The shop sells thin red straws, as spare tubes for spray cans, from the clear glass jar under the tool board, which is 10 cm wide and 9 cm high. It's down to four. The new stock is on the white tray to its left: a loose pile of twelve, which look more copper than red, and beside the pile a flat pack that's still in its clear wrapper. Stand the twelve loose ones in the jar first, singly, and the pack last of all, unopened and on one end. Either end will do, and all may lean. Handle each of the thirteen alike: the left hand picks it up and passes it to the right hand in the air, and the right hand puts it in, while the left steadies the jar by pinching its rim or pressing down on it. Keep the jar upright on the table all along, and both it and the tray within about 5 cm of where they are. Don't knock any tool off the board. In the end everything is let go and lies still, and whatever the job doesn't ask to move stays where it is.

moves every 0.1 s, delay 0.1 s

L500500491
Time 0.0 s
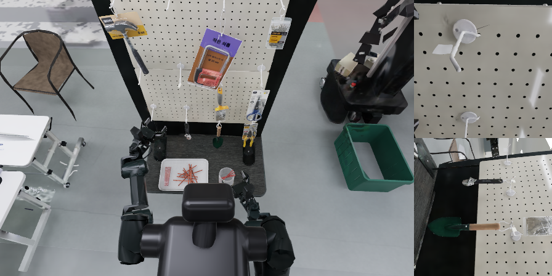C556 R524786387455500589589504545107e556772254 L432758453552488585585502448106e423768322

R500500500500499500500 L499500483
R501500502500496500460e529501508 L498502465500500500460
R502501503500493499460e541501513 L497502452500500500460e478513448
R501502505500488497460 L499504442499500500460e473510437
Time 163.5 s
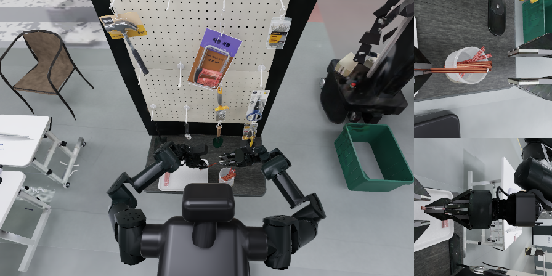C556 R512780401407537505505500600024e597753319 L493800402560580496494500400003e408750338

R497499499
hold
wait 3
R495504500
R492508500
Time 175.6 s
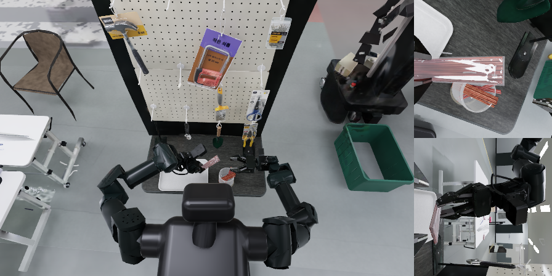C556 R524787400401509505505500600056e591760316 L490801402553582519537498407025e400740341

R478493502 L492503501503535493490e495487505
R484495501 L489505502501519498490
R492498500 L494502503500506500490
R496499500 L499499502
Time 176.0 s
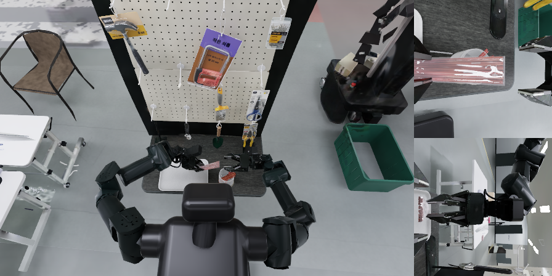C556 R517785401400509504504500600056e589761317 L489802402564577498497500400024e398734343

R498500500
R498500500
R498500500
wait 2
R494503501
R490506501
R484510501
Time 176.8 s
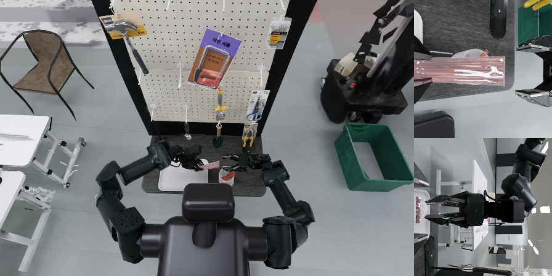C556 R514786401400509504504500600056e588761318 L488802402564577497496500400024e398734343

R481512501
R482510501
R487508501
R494504501500501500460
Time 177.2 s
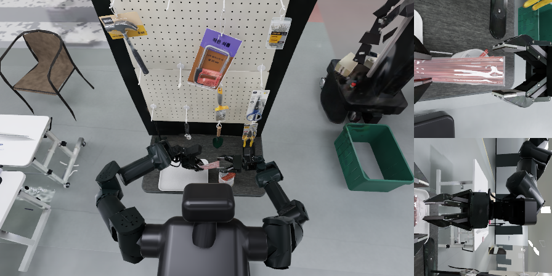C556 R507790401400509504504500600056e583763319 L488802402564577497496500400024e398734343

R498502500500501500460
R500501499500500500460
R500501500500500500465
R500501500500500500465 L501500500500501499521
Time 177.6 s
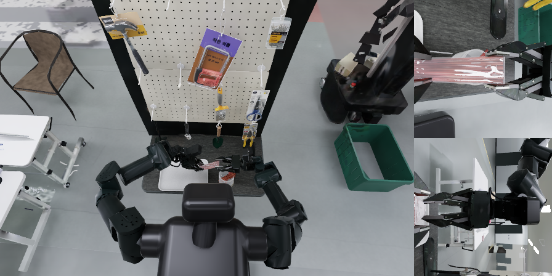C556 R506790401400509505505500600036e582763319 L488802402564577497496500400024e398734343

R500501500500500500465 L500499500500501499521
L499498500500500500517
L496497500
R509501500499500494490 L497496500
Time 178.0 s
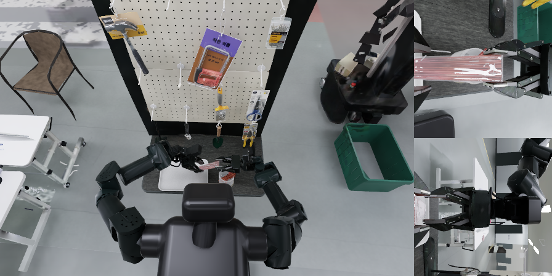C556 R506790401400509505505500600036e582763319 L489801402564576497495500400043e398734343

R518502500499500489490 L499496500
R531500502500500483490 L519507494500500498500
R536501502500499479490 L537517490500500497500
R540499502500499477490 L550526482499500496480
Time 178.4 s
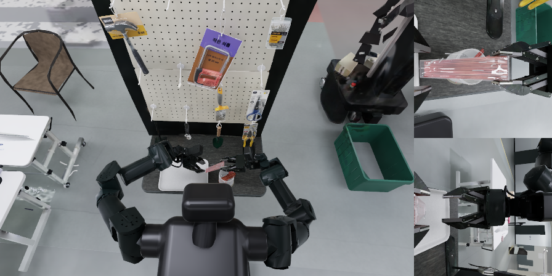C556 R515792401404528504505501600036e591759318 L493802401566576498496501400043e400735344

R538499502500500477490 L551529481499500496480
R534499502500500479490 L551530480499501497487
R530499501500499482490 L551529481499501497500
R516499500500499490490 L537521486499500497500
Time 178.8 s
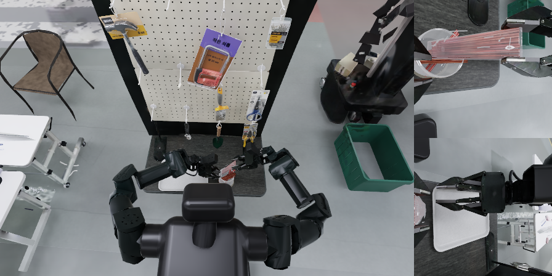C556 R531793402418557504505500600036e602749319 L514812394569572498496501400024e412744345

R505498500500500496490 L522515490e518515495
L508508497
L503503498
L498501501
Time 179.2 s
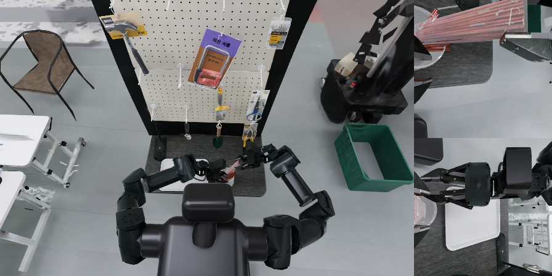C556 R533793402421562503504501600036e604747319 L523817391571571497495500400024e419749344

L499501501
L499502500
L499501500
hold
hold
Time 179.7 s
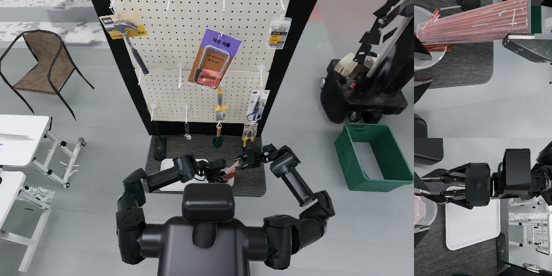C556 R534793402422562503505500600036e604747319 L523817391571571497496500400024e419749344

hold
L502507500
L505514500
L508520498
L509523497
L505516498499501500476
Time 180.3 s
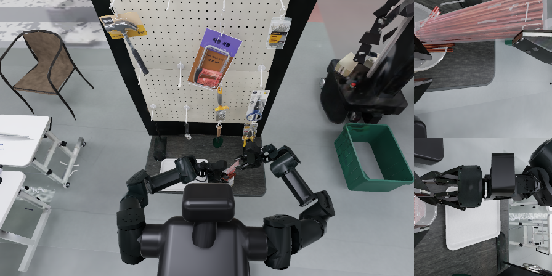C556 R534793402422562503505500600036e604747319 L524822392571570498496501400024e422751344

L502507498499501500476
R500505500 L500502500500500500487
R500510500
R498521500
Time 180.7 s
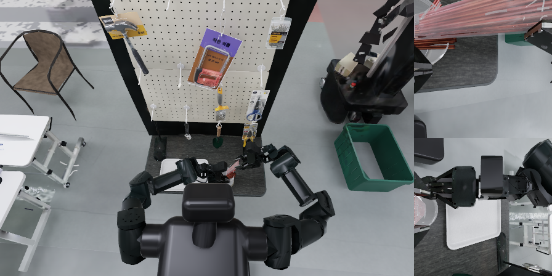C556 R534793402422562504504500600036e604747319 L525825391571570497495500400003e425752343

R495530499
R492538498
R489541499
R488536499
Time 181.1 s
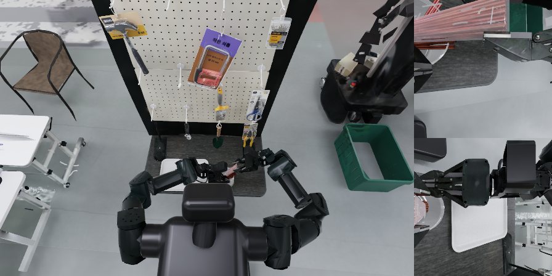C556 R532803403422562504504499600036e600751320 L525825391571570497495500400003e425752343

R488528499
R492519499
R494514499
R497508499500500501522
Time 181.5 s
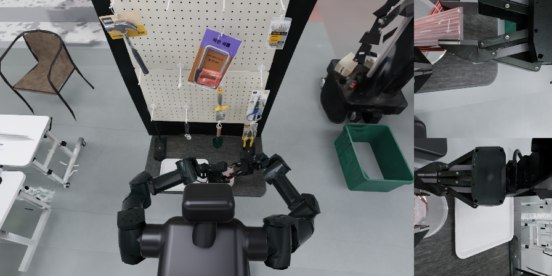C556 R528815403422562504504500600036e593755322 L525825391571570497495500400003e425752343

R498503499500500501522
R500502499500500500519
R500501500500500500505
hold
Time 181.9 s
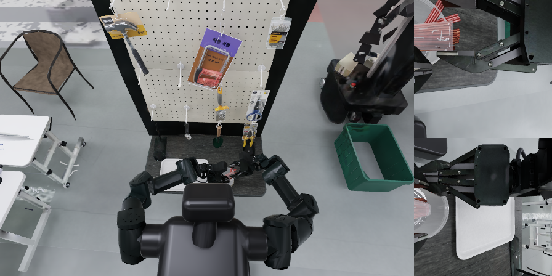C556 R527817403421562504504500600056e592755322 L525825391571570497495500400003e425752343

hold
R502496499 L500500499500500500521
R505493499 L500500499500500500521
R509485499500500503500 L499493500500500500516
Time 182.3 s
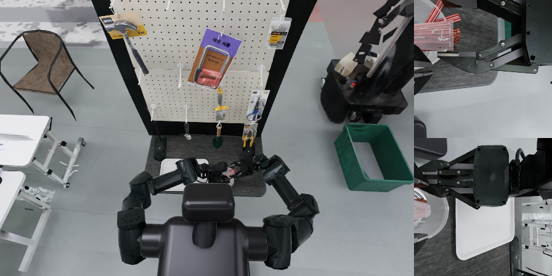C556 R527816402421562504504500600056e593755322 L525825391571570497496500400007e425752343

R511479499500500506500 L498484502
R510474498501500512500 L493475503
R506471497501500519500 L488470504
R506473496501501521500 L468469504
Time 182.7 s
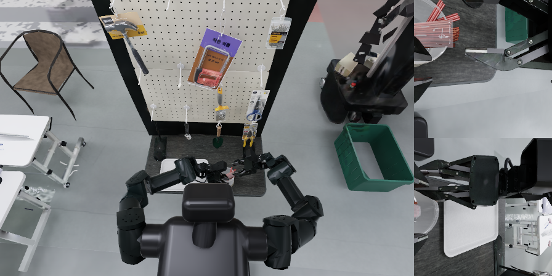C556 R530808402415553503503499600056e596754320 L524822390570571496495499400023e422751343

R504474496501501521500 L450471502
R503474496500501521500 L436474502501499500537
R504474497500501521500 L435473500501500500537
R504482498501501515500 L434473500501500500525
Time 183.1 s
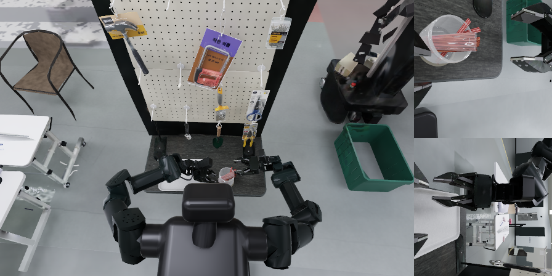C556 R531794399402520504504500600056e594758317 L502811389571571496495499400044e402744339

R502491499500501508500 L433473500501499500507e454479472
R501496500500500504500 L446478501e465484475
L461484500
L482491499
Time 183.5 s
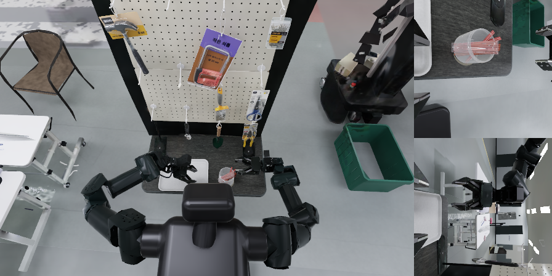C556 R532791399400509504504500600056e592760316 L479802388570571497496499400059e386736330

R501498501 L494495501
R501498501 L502496500
L501496500
L501496500
L501497501
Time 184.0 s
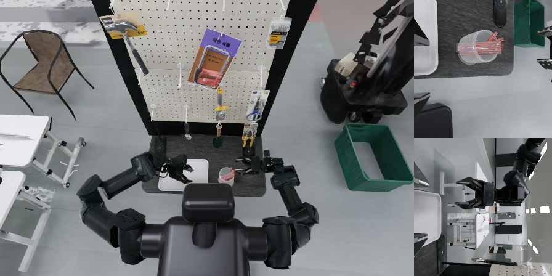C556 R532790399400508504504500600056e591760316 L475801388570571497496500400059e383734328

L501498501
hold
hold
hold
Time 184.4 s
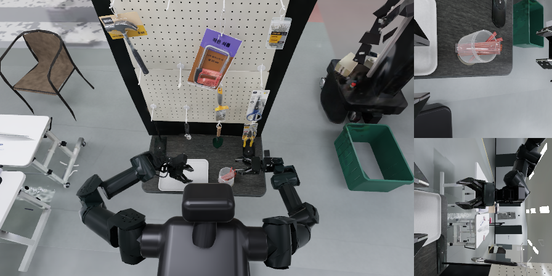C556 R532790399400508504504500600056e591760316 L475801388571571497496500400059e383734328

hold
hold
hold
hold
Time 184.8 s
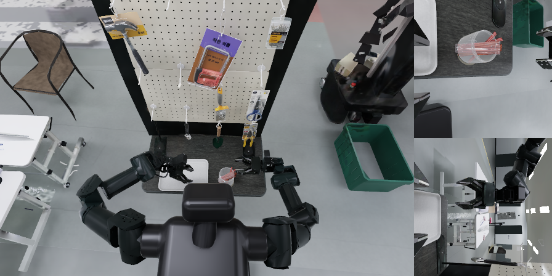C556 R532790399400508504504500600056e591760316 L475801388571571497496500400059e383734328

hold
hold
hold
hold
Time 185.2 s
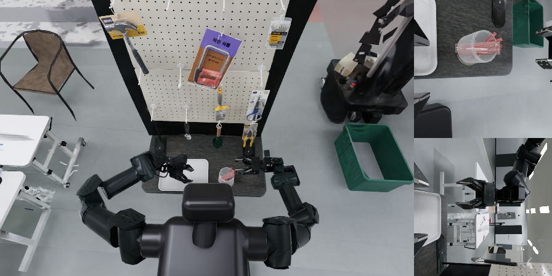C556 R532790399400508504504500600056e591760316 L476801388571571497496500400059e383734328

done
